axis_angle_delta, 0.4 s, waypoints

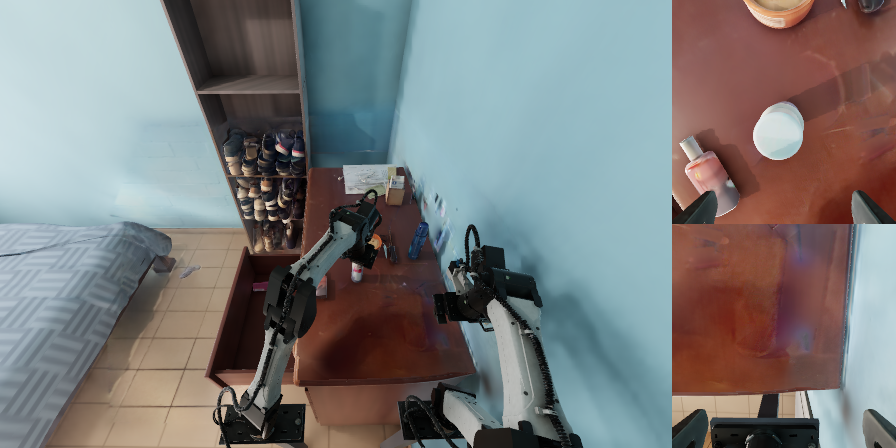R 196 -269 200, 25 0 -97, 0 -100 0, 93. L 409 -34 149, 25 -12 -96, -45 -89 -1, 80. Camera -96 43 839, 70 -1 -72, -2 -100 0

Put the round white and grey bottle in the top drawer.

right position: 0.0 0.0 0.0; gripper: 9.2
left position: 2.3 -1.3 0.2; rotation: -0.56 -0.81 0.17 6.3; gripper: 8.0
